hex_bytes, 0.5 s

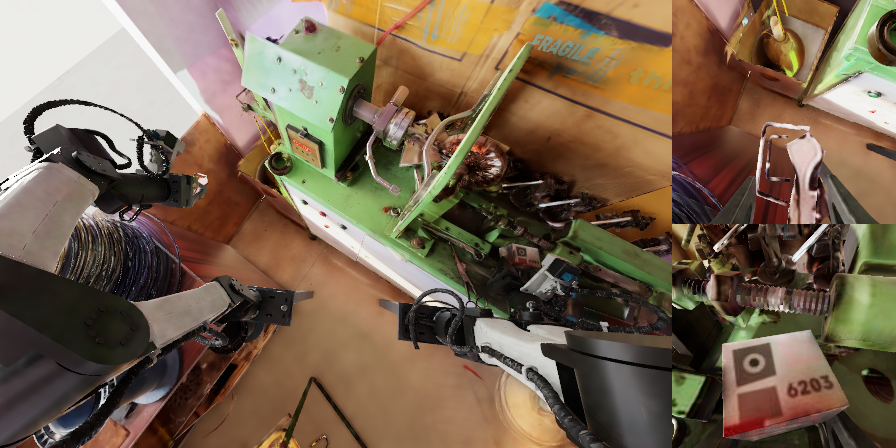R 401 547 52, 35 48 81, 92 2 -40, 56. L -369 459 233, 9 89 45, 98 0 -19, 50. Camera 666, -5 96 29, 100 5 0

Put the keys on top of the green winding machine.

87779C68C6EB4308C074C8008008008008008008A1
